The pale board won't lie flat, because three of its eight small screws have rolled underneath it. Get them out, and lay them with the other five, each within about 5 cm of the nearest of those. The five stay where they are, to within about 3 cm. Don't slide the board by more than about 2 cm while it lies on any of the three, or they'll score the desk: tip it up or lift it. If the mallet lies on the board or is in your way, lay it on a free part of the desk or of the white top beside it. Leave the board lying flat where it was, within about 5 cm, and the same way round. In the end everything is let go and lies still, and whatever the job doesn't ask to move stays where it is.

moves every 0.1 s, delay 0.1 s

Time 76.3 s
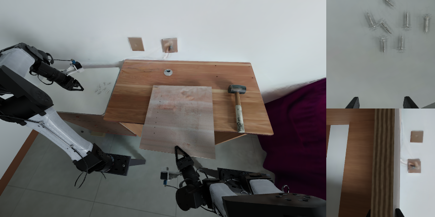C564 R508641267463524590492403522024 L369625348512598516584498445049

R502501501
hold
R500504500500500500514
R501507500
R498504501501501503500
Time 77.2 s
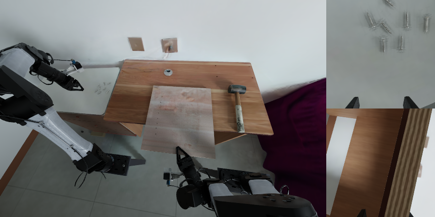C564 R511647266464528589476405520048 L369625348512598516584498445049

R491495502499503515516
R487492492498499515509
R481489482498496517500
R477488469497491517500
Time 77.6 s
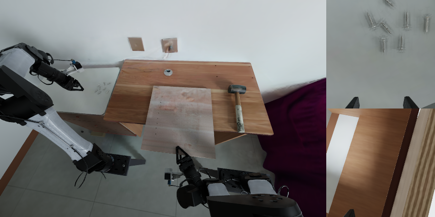C564 R511649265463528589472406518064 L369625348512598516584498445049

R472488457496486517500
R473488459495487518500
R474488465493489519500
R480485480494497520500
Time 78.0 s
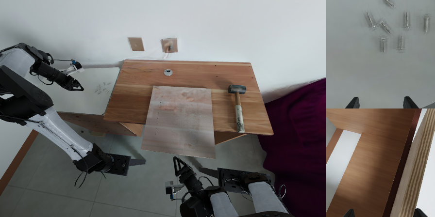C564 R507650253447531579466407513065 L369625348513598516584498445049

R483482492494502521500
R485480498494505522500
R485480499494505522500
R485479499495506523500
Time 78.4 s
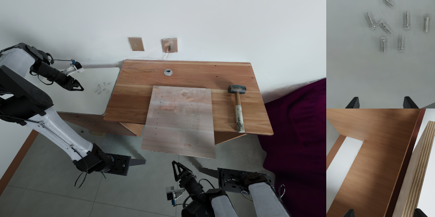C564 R506651251445532577464408513065 L369625348513598516584498445049

R485479499495506523500
R485479499495506523500
R487480499495505521500
R489483499496504517500
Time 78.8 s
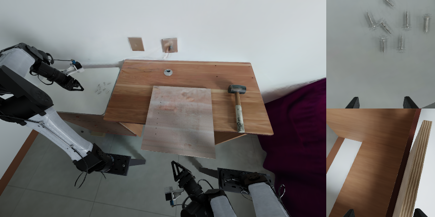C564 R505649251445528579473405515065 L369625348513598516584498445049

R492486499497502513500
R493489498497501510500
R494492498497500508500
R495495498498500505500
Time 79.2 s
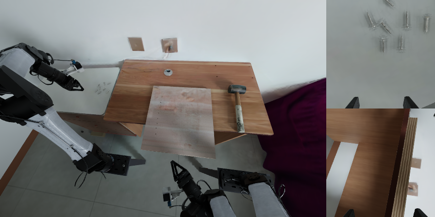C564 R503647251445525579481403517065 L369625348513598516584498445049

R497496499499500503500
R498498499
R498499499
hold
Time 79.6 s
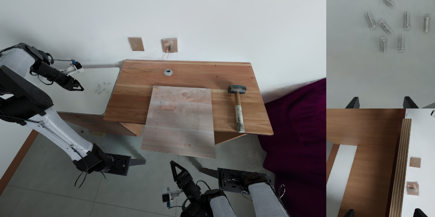C564 R503646251444525579483403518065 L369625348513598516584498445049

hold
hold
hold
hold
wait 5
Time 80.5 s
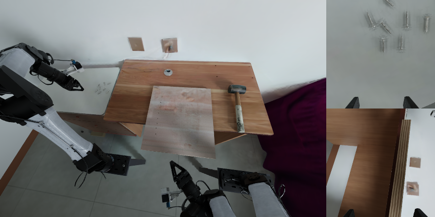C564 R502646251444525579483403518065 L369625348513598516584498445049

hold
hold
hold
hold
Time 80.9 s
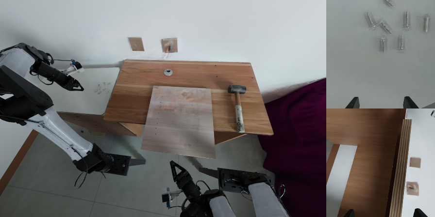C564 R503646251444525579483403518065 L369625348513598516584498445049

hold
hold
hold
hold
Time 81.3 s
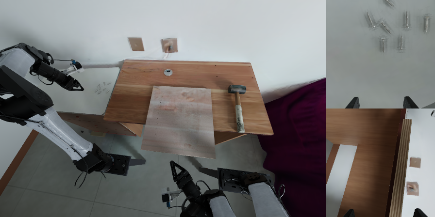C564 R503646251444525579483403518065 L369625348513598516584498445049

done
